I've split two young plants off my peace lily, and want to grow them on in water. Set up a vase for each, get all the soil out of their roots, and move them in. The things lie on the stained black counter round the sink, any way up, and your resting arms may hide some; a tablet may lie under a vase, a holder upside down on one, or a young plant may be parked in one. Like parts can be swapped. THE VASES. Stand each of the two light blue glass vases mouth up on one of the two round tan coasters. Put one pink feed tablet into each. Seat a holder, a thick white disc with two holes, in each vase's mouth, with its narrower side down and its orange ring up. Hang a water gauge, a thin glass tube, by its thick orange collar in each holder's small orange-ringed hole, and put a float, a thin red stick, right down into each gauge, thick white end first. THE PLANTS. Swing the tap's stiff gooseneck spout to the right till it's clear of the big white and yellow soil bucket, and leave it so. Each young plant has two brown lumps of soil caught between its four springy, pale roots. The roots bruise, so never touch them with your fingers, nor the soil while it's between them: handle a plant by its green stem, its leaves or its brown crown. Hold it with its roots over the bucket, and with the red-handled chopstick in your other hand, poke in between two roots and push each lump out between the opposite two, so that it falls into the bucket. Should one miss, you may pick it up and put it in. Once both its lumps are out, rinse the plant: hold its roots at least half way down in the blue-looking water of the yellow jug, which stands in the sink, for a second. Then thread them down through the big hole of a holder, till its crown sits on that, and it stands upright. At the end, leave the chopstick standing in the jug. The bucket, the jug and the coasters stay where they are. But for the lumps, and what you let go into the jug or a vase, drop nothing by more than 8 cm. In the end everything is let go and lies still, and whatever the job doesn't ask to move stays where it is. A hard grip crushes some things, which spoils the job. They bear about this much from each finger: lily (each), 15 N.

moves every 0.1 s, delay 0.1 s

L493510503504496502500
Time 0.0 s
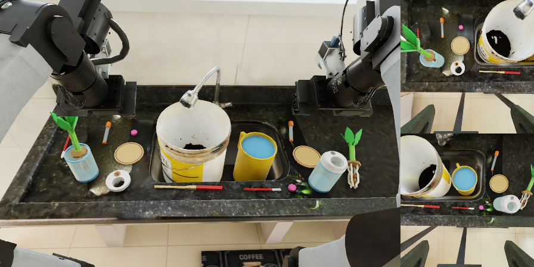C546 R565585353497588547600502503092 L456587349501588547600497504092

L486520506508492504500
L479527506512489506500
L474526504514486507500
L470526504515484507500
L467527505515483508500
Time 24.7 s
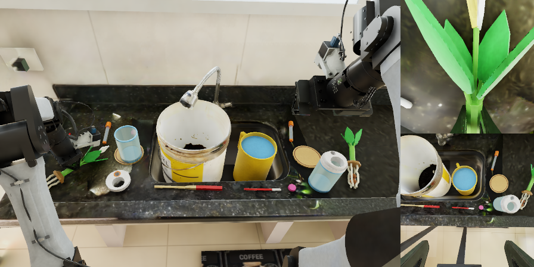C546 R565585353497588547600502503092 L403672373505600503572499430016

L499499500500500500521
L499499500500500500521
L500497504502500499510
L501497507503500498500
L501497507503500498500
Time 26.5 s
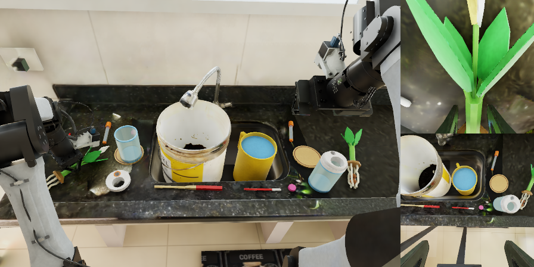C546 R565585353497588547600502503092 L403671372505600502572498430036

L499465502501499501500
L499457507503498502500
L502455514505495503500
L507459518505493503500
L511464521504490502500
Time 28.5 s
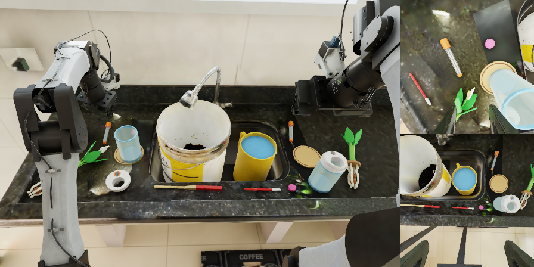C546 R565585353497588547600502503092 L428641405503598518596502472040

L521534520501484500500
L520535519500485499500
L513529510498489500500
L511530509498490500500
L511527510500490501500
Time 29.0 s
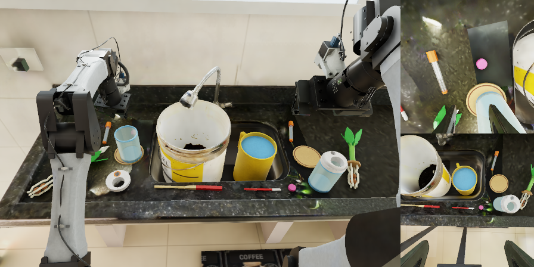C546 R565585353497588547600502503092 L436650412504598521599499487040

L512526511500491501500
L510524505498493501500
L508525504498494501500
L506523505499494501500
L506522504499495502500
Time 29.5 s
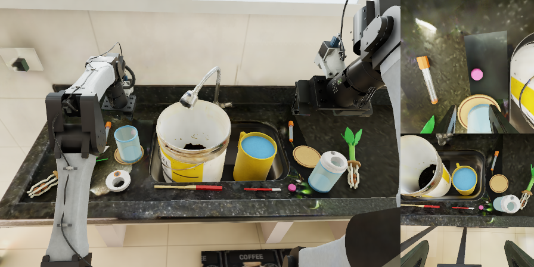C546 R565585353497588547600502503092 L439654416504597524600498494040

L507524502497495502500
L507526501496496502500
L507525501497496502500
L506522501498496502500
L505518501498496502500
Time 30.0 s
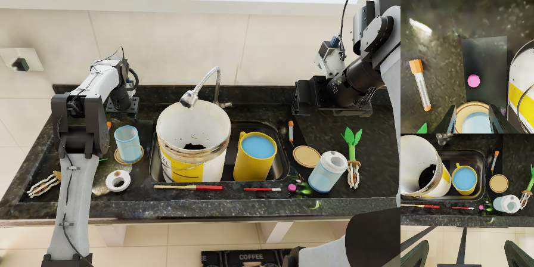C546 R565585353497588547600502503092 L441657418504597524600497497040

L503519498497497502500
L502518498497497502500
L502517497497498502500
L502517498497498503500
L502517498497498503500
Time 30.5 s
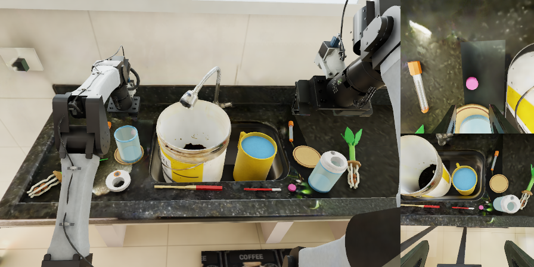C546 R565585353497588547600502503092 L442657419503597525600497499040

L501516497497499502500
L500510498
L499504499
L499502498
L499502498
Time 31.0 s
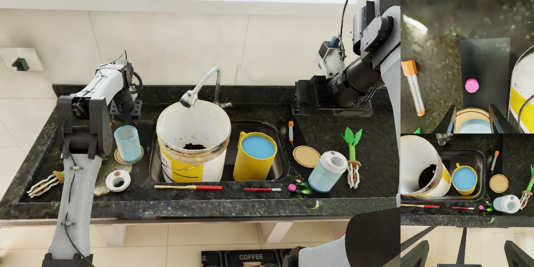C546 R565585353497588547600502503092 L442661419501597523600499500040

L500502498
L500502498
L500502499
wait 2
L500512501
L501520502
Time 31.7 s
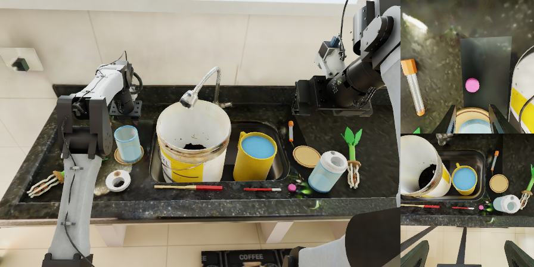C546 R565585353497588547600502503092 L442662419501597523600499501040

L501522500
L501522499
L501517501
L501514502
L501510500
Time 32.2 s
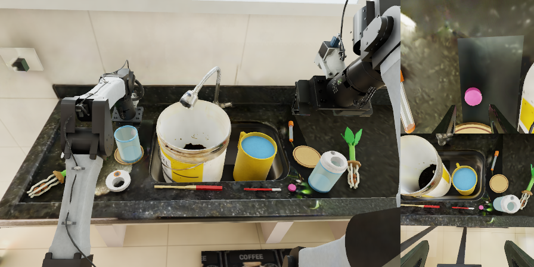C546 R565585353497588547600502503092 L442670419501597523600499501040

L501509500
L501509501
L501509501
L501510501
L501510500
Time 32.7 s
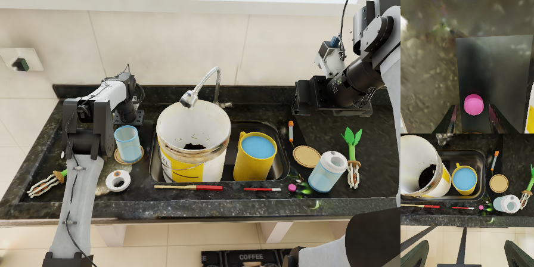C546 R565585353497588547600502503092 L442673420501597523600499501040

L501507500
L501504500
hold
hold
L501500501500500500495
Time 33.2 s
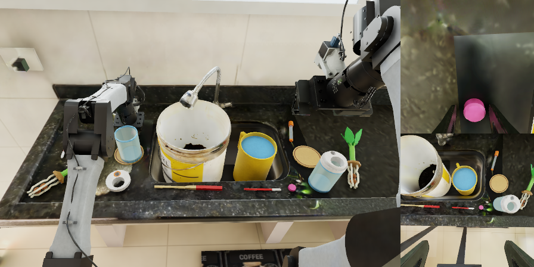C546 R565585353497588547600502503092 L442675419501597522600499501040

L501499501500500500495
L500499501500500500492
L500499501500500500492
L500499501500500500492
L500499501500500500492
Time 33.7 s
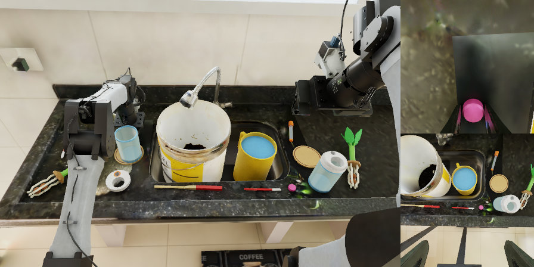C546 R565585353497588547600502503092 L442676420501597522600499500028

L500499501500500500492
L500499500500500500492
L500499500500500500492
L500499500500500500495
L500499500500500500495
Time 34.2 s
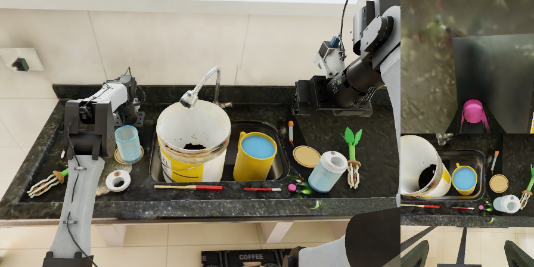C546 R565585353497588547600502503092 L442676420501597522600499500023

L500499500500500500506
hold
hold
hold
L500487500
L500476500
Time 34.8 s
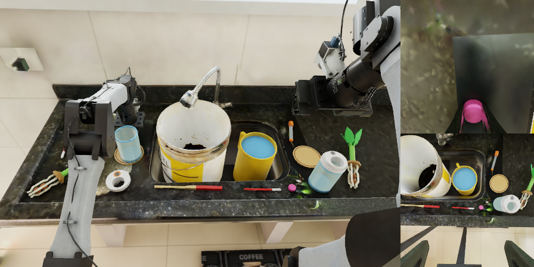C546 R565585353497588547600502503092 L442675419501598521600499500023

L500465502
L500459503504500500500
L500455501504500500500
L501447500505500500500
L501437503508500500500
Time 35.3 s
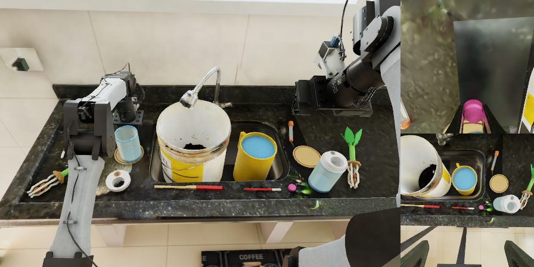C546 R565585353497588547600502503092 L442671415501599514600499501023

L501430504509500500500
L502428503509500500500
L502430502509500500500
L502434499509500500500
L503436497508501500500
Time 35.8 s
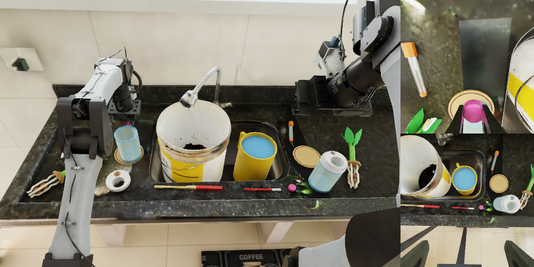C546 R565585353497588547600502503092 L443656412501599514600499501023

L503437493508501500500
L504437492508501500500
L504441485507501500500
L504447480506501500500
L504458477505501500500
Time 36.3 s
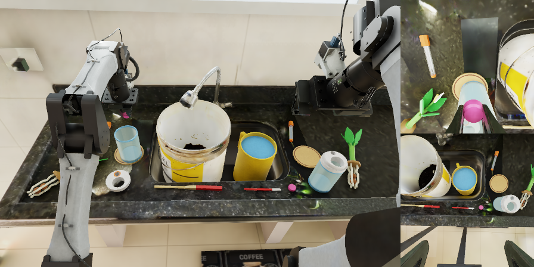C546 R565585353497588547600502503092 L443642407501599515600499500023

L504468477504501500500
L504482476503501500500
L504491477503501500500
L504500477503501500500
L504505478503501500500
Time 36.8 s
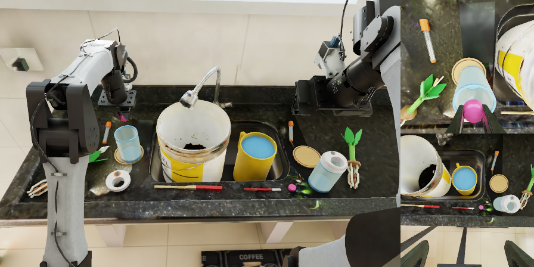C546 R565585353497588547600502503092 L444639398501599514600499500023

L503508482503501500500
L502508488503501500500
L502505492504500500500
L502496495504500500500
L502492497505500500500
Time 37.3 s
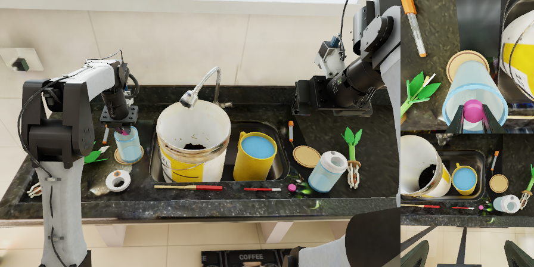C546 R565585353497588547600502503092 L444649393501599513600499499023

L502491500506500500500
L501493499505500500500
L501493498504500500500
L501493499505501500500
L501494499504501500500
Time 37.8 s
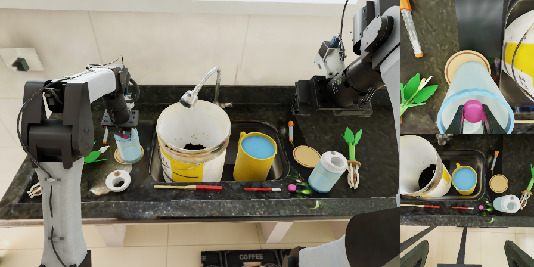C546 R565585353497588547600502503092 L445652393501599514600499499023

L501495499504501500500
L501493500504501500500
L501492498503501500500
L501490498503501500500
L501490498503501500500
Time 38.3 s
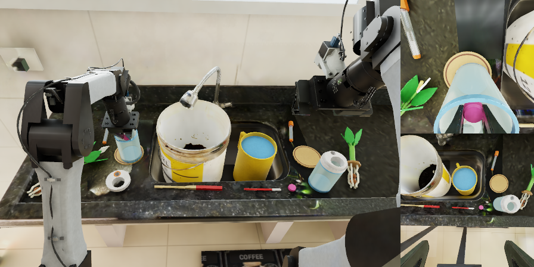C546 R565585353497588547600502503092 L445654393501599514600499499023

L501490498503501500500
L501490499503501500500
L501489500504500500500
L501489502504500500500
L501492501
L501497500
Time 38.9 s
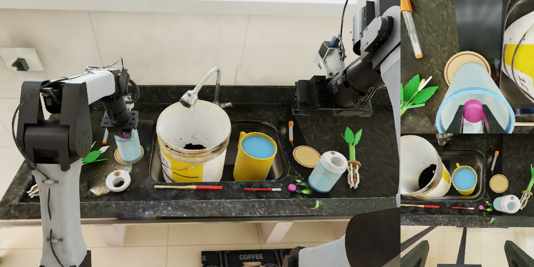C546 R565585353497588547600502503092 L445652392502599517600499499023

hold
hold
hold
hold
L500501500500500500514
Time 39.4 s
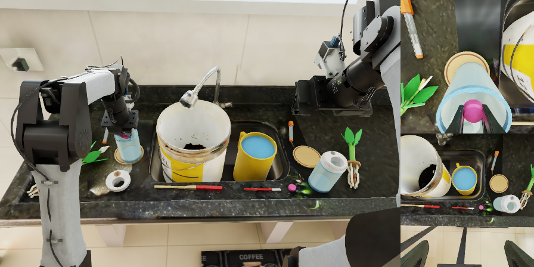C546 R565585353497588547600502503092 L445651392502598517600499499023

L500500500500500500509
hold
hold
hold
hold
